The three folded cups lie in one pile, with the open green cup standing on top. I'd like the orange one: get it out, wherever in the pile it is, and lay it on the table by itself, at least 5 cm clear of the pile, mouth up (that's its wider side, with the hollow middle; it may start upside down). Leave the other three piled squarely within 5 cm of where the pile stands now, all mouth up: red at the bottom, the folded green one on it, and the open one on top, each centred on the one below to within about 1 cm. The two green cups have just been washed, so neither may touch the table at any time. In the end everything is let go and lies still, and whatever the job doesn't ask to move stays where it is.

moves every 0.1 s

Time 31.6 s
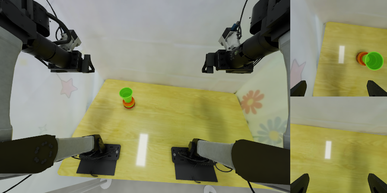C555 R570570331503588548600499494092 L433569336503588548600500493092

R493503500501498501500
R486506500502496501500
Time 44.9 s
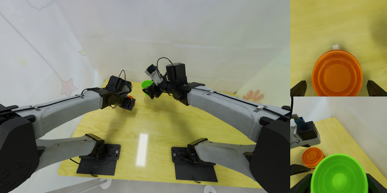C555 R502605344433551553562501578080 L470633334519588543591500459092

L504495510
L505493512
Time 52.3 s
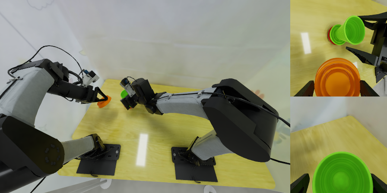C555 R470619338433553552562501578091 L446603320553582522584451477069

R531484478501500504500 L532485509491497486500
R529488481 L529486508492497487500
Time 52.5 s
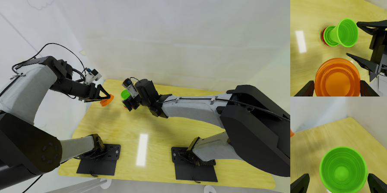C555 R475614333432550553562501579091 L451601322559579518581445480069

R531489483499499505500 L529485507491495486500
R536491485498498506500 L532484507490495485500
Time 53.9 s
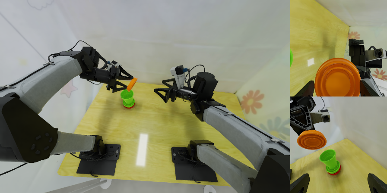C555 R515594334414515549552528581091 L482588334588547509547412506069

R508503484494492508500 L545496498474496478500
R503505487496494505500 L545497495471496478500
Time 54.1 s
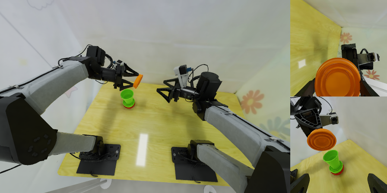C555 R517592333412511546547533582091 L491587338593535510534406508069

R500508489497495503500 L530499488471497484500
R501509492497497502500 L526500484469498486500
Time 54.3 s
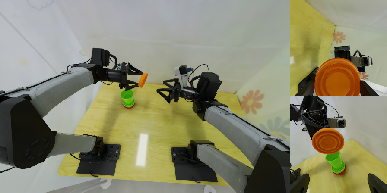C555 R517592332411511544544534583091 L496586338596527508525405518069

R501509493497498501500 L525500490475499487500
R502509493 L523502488477500490500
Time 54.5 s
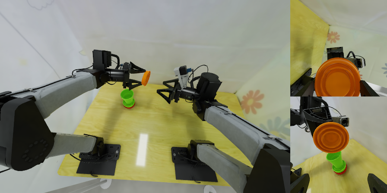C555 R517593331410511543544535583091 L499585339597521509519404520069

R501506495 L520507488475500492500
R501504497 L518509491479500493500
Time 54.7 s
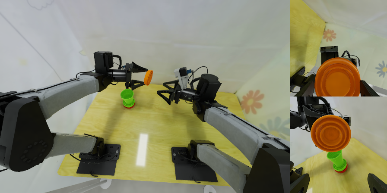C555 R517594330410511542543536583091 L502583339599515507513404527069

R500501498 L517511492480500494500
L514515493480500496500
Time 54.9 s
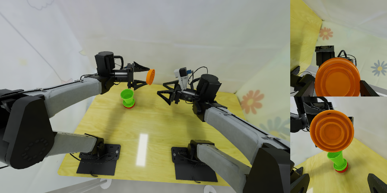C555 R517594330410511542543537583091 L504583339599511506509405531069

L513514495482499497500
L510513495486499499500
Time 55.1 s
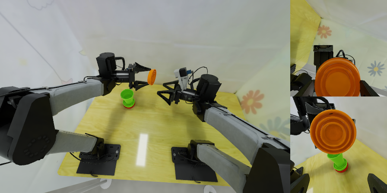C555 R517594330410511542543537583091 L506583339599509505507407536069

L510513496488499499500
L510512497490498498500
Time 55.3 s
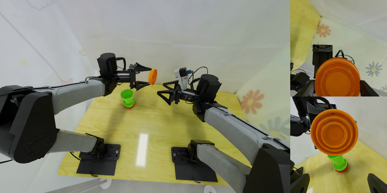C555 R517594330410511542543536583091 L507583339600508505505408538069

L511513498490498498500
L508514497490498500500
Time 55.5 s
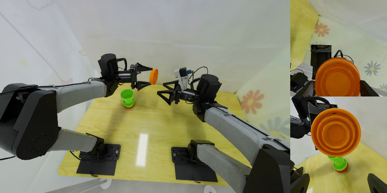C555 R517594330410511542543536583091 L508583339600506505504408540069

L506514497491499501500
L504512497494499501500
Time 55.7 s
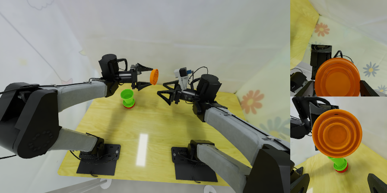C555 R517594330410511542543536583091 L508583339600506505503410543069

L504511496495499501500
L504510496496499501500
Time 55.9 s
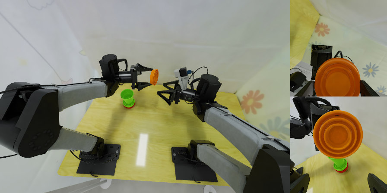C555 R517594330410511542543536583091 L509584339600506505504410544069

L504510496496499501500
L503508497497499501500
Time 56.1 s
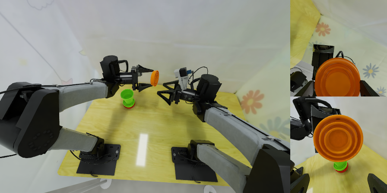C555 R517594330410511542543536583091 L509585338600507505504411545069

L501505498
L500502499
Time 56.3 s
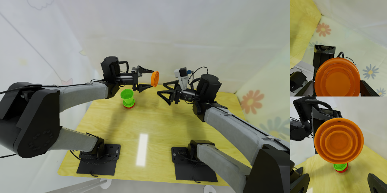C555 R517594330410511542543536583091 L509586338600507505504412546069

L500501500
hold
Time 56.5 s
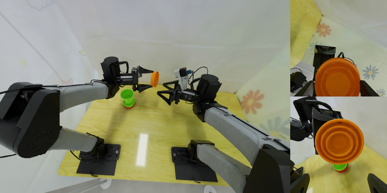C555 R517594330410511542543536583091 L509586338600508506504412547069

hold
R498500502
R495500503
R489499508
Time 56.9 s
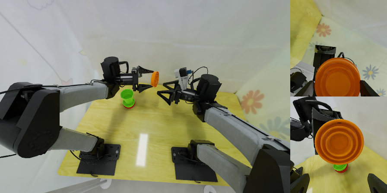C555 R517594330410511542543535583091 L509586338600508506504412547069

R482498512
R483494516
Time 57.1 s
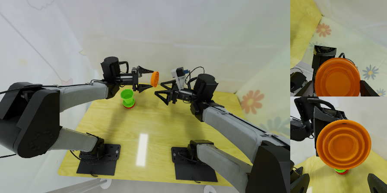C555 R514594330409510540541534584091 L509586338600508506504412547069

R487486519498503501500
R493475521501503501500
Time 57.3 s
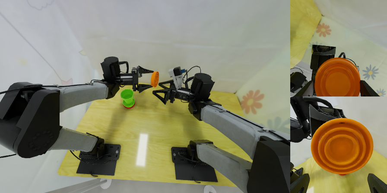C555 R512594332409512541542537583091 L509586338600508506504412547069

R496469520502503501500
R497474516
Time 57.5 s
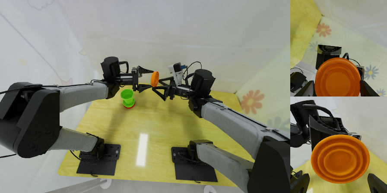C555 R511591334410511542543536583091 L509586338600508506504412547069

R497479513
R497483510
